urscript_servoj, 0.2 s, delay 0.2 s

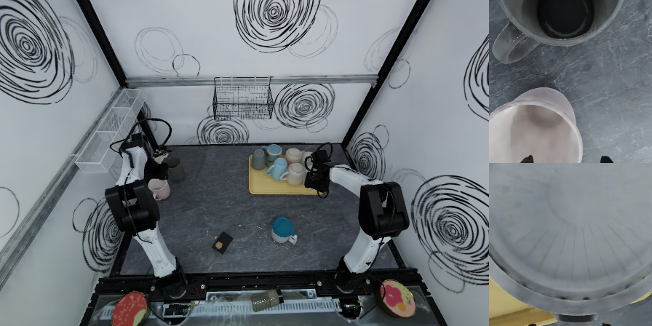R joints 6 103 70 -37 4 27, 397 -272 71, 34 -4 -94, -34 -94 -8, 40. L joints 19 113 102 -66 7 28, 414 426 147, 25 -5 -97, -18 -98 1, 40. Camera -131 69 875, 65 -2 -76, -3 -100 0
servoj([0.1091, 1.8014, 1.2156, -0.6518, 0.0726, 0.4651]) # right
rq_move(146) # right
servoj([0.3252, 1.9793, 1.7838, -1.1587, 0.1274, 0.4953]) # left
rq_move(148) # left

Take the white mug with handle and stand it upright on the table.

servoj([0.1084, 1.8000, 1.2162, -0.6571, 0.0734, 0.4575]) # right
rq_move(255) # right
rq_move(147) # left
